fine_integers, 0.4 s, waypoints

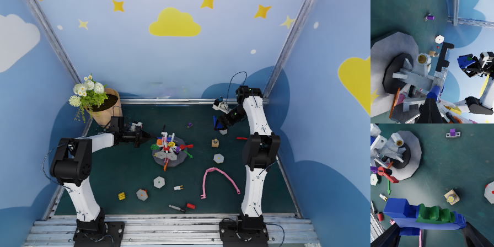R 434 -238 192, 5 49 -87, 66 -67 -34, 73. L 415 121 123, 24 -91 -35, 25 -29 92, 0. Camera -122 -54 889, 63 0 -77, 0 -100 0
43391,-23778,19227,-24943,-9276,-3143,7311,41548,12081,12292,18853,4047,574,0

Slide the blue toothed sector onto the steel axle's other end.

45126,-13763,14374,-19048,-8858,-4639,3184,41281,11736,11586,18826,4094,278,0
